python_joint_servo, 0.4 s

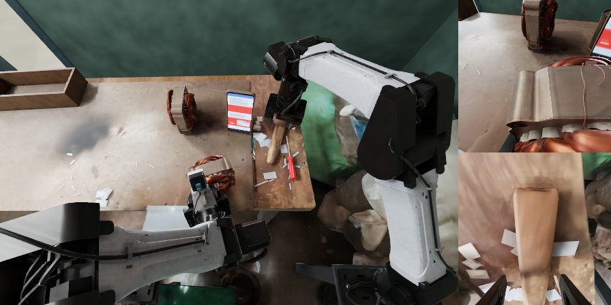R joints 25 140 122 -73 0 42, 426 -116 27, -2 -1 -100, -31 -95 1, 57. L joints -74 107 47 -40 -65 -98, 218 114 47, 85 32 -42, 34 -94 -4, 33. Camera 62 21 563, 44 4 -90, 1 -100 -4
right.servo_j([0.429, 2.444, 2.127, -1.275, -0.001, 0.738])
right.gripper.move(0.057)
left.servo_j([-1.284, 1.873, 0.827, -0.695, -1.130, -1.713])
left.gripper.move(0.033)

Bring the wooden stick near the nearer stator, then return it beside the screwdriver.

right.servo_j([0.429, 2.454, 2.059, -1.185, 0.003, 0.741])
right.gripper.move(0.051)
left.gripper.move(0.000)
